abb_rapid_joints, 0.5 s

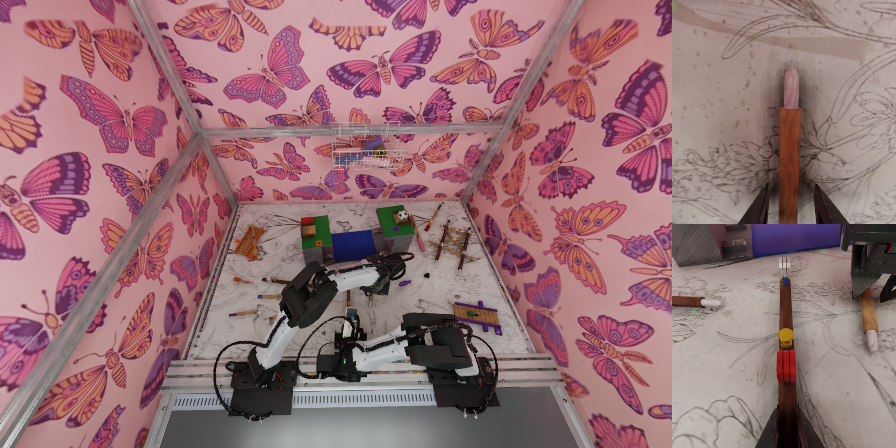R joints 90 119 64 -34 61 93, 150 34 23, 87 -1 -49, -4 -100 -5, 12. L joints -57 126 93 -45 -11 -41, 278 -67 14, 26 -7 -96, -25 -97 0, 29. Camera -121 73 886, 64 0 -77, -2 -100 -1
T_ROB_R: MoveAbsJ [89.6,119.3,64.0,-34.5,60.9,92.9], vmax, fine, tool0;
T_ROB_R: g_MoveTo 12.1;
T_ROB_L: MoveAbsJ [-57.2,126.3,92.9,-45.1,-10.6,-41.1], vmax, fine, tool0;
T_ROB_L: g_MoveTo 29.0;

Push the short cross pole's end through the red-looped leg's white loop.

T_ROB_R: g_MoveTo 0.0;
T_ROB_L: MoveAbsJ [-56.9,126.4,92.8,-44.7,-10.4,-40.8], vmax, fine, tool0;
T_ROB_L: g_MoveTo 30.2;
